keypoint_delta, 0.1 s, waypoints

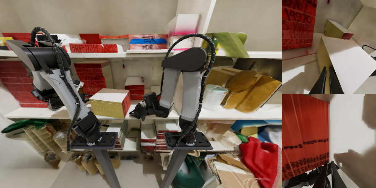R -65 390 416, -82 47 31, 47 88 -8, 10. L -333 294 475, 59 29 75, 79 -36 -49, 9. Camera 413, 0 49 87, 100 0 0

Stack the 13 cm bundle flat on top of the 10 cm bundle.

R484498505498486508492479514 L503505504494497509484490514
